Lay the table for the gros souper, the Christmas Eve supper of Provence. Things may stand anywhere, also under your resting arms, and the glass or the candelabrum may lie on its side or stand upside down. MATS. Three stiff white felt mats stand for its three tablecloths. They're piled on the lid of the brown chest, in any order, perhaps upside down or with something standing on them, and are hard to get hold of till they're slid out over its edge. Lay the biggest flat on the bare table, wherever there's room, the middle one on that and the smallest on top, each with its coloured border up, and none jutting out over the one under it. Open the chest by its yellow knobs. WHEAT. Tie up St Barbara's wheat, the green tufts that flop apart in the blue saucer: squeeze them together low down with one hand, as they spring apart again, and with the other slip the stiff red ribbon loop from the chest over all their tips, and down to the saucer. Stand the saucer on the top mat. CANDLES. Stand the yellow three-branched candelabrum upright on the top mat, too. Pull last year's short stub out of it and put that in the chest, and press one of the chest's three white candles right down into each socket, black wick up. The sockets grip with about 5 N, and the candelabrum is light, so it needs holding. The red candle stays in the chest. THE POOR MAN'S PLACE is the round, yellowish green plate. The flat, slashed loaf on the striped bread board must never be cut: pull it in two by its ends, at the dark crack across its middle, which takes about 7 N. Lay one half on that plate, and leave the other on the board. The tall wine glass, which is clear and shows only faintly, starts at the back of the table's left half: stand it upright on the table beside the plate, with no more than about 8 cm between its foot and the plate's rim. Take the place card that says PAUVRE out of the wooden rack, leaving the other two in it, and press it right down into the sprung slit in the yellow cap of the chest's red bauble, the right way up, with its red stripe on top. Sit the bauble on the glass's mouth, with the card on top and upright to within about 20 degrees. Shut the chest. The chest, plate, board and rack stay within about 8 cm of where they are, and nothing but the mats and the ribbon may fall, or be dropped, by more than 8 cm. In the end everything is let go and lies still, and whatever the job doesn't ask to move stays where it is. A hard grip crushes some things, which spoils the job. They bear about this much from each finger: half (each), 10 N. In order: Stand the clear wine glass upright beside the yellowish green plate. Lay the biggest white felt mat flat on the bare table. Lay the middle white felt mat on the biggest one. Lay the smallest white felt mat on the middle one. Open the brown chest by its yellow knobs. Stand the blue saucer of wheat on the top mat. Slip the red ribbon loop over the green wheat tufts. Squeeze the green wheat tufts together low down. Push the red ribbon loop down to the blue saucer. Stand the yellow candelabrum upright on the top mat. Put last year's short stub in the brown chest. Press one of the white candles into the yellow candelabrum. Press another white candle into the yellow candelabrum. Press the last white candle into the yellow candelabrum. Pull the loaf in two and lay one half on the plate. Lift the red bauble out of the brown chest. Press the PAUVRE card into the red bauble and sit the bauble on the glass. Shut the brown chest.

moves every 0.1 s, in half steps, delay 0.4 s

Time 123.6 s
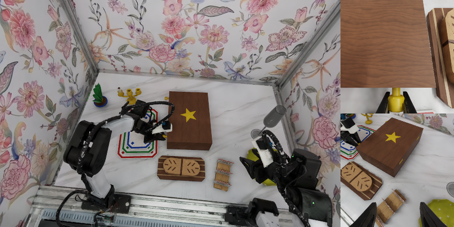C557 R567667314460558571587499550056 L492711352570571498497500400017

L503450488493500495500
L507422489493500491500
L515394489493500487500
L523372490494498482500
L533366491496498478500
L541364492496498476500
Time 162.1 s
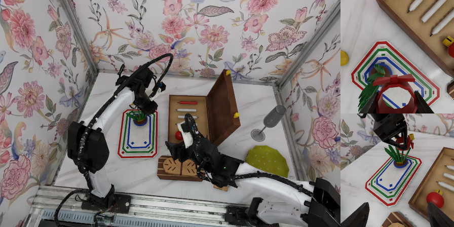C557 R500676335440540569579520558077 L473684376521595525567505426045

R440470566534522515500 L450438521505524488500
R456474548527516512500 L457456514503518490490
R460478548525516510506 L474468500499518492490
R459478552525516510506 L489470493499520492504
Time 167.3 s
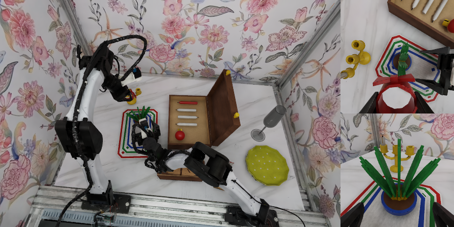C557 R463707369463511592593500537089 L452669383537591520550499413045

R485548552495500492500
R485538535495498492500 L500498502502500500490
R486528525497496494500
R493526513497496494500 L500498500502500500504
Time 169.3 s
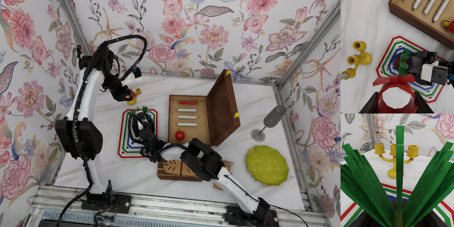C557 R458711383463511592593500537059 L452669383537591521550500413045

R500496498
R500496498 L500500498500500500490
R500496498
R500496500500500502482 L500498498500500500504
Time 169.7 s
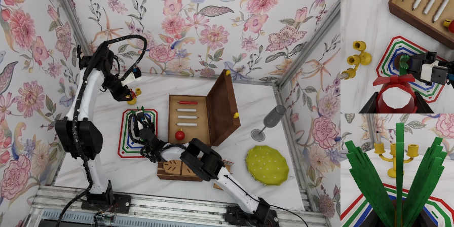C557 R458711383463511592593500537041 L452669383537591521550500413045

R500496498500500502482
R500496500500500500490 L500500498500500500490
hold
L500498498500500500504
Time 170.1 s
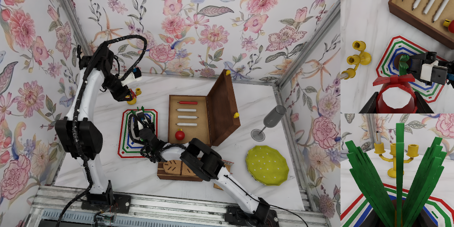C557 R458711383463511592593500537041 L452669383537591521550500413045

hold
R500498498500500500494 L500498500500500500490
R500498498500500500494
R498488498500496500495 L500498500500500500504
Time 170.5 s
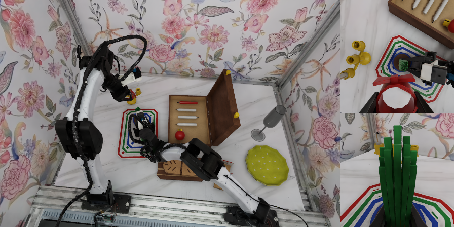C557 R458711383463511592593500537025 L452670383537591521550500413045

R496478496500492500505
R489464493500480500500 L500498502500500500490
R487450491502470500500
R487440489502460500500 L500498502502500500504
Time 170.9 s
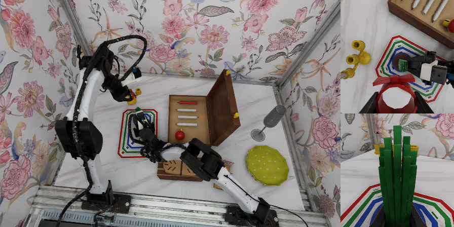C557 R458711383463511592593500537025 L452670383537591520550499413045

R487432491504452502500 L500498504
R489426491506448501500 L500498504502500500490
R491422491506446503500
R495428492508448503500 L500498504502500500504
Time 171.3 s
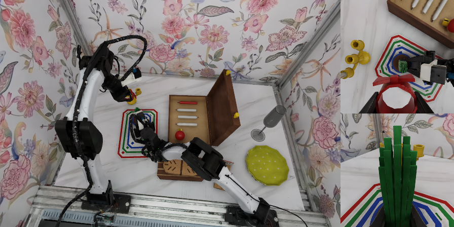C557 R457711382456513589589500545025 L452670383537591520550499413045

R495434490509450505500
R497446490508452503500 L500498504502500500490
R497452490508452503500
R497452490508452503500 L502500502502500500504
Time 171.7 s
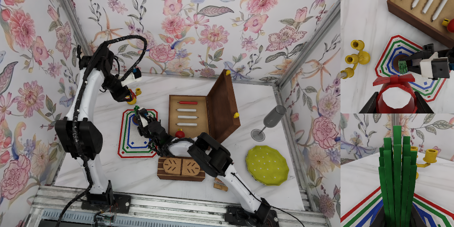C557 R457707382437515576577501563025 L452670383537591520550499413045

R497452492508452503500 L504500502
R493452491508450503500 L510504499500500502490
R489448491509448505500 L514508497
R487452489511452505500 L520512496498498504504
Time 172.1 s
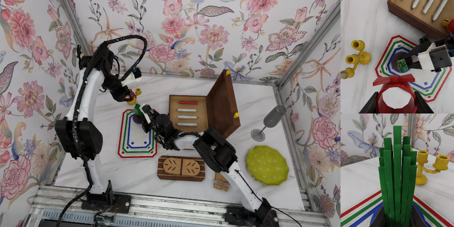C557 R458706383422515561562502578025 L452669383537591520550499413045

R489470487508456503500 L520516494496496504500
R491494485504462500500 L515520493497496506490
R493510487502468496500 L508520495497494506490
R495518488500470496500 L506520495497494506504
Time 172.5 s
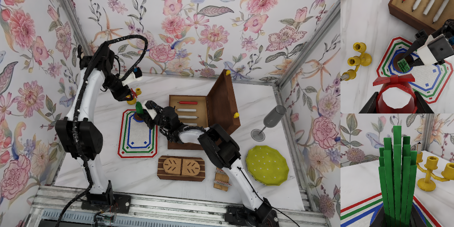C557 R458702383411513544545502589025 L453669383537590522549501413045

R497518492500470496500 L508518497497494508500
R498512496500476496500 L506518495497494508490
R500510498500482496500 L502516496497494506490
R500510498500486496500 L495516494497494506504
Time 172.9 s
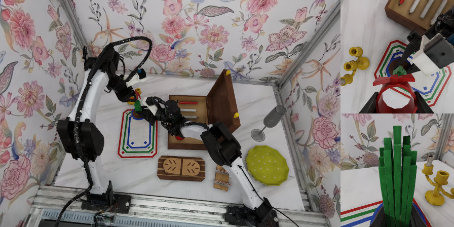C557 R457697382405509528529501596025 L457670383537590521548501413045

R500510498500490498500 L492514497497494506500
R500512500500494498500 L493514495497496506490
R502514502 L493512495497496506490
R502514504 L496510496496496504504
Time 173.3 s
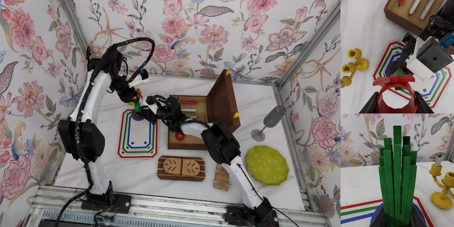C557 R457698382402510519519501598025 L459671383536591522549501413045

R503510506 L498506498
R502506504 L498504498498498502490
hold
R500496500 L500502498500500500504
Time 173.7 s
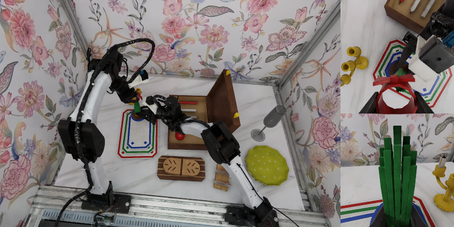C557 R456698381402510516516501599025 L458672383535591522550501413045

R498496500
R498496500 L502500500500502500490
hold
L500498502500502500504
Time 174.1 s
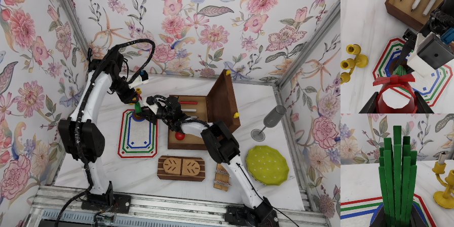C557 R457700382402511515516501599025 L458673383533592521551502414045

hold
L500498502500502500490
hold
L500498502500500500504
